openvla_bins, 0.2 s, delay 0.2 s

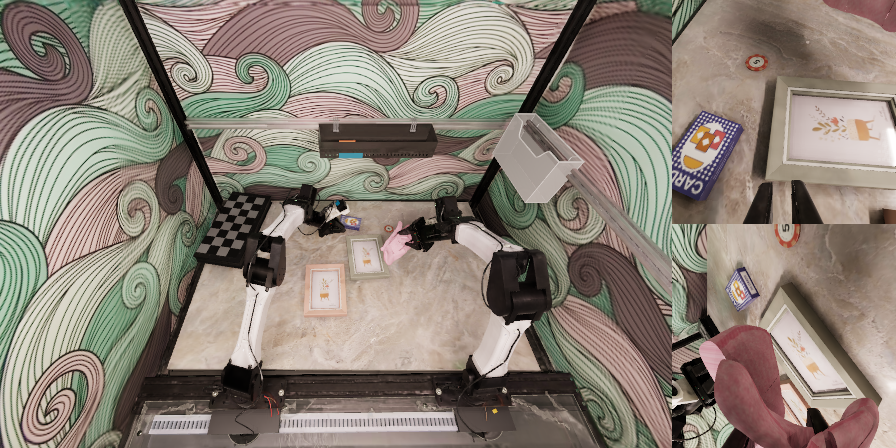R 234 48 949, -62 17 76, 43 89 16, 29. L 22 17 1028, 80 30 52, 14 75 -65, 13. Camera 885, 0 -65 -76

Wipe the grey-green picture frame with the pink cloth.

126 124 133 129 126 138 0 128 128 128 128 128 128 34
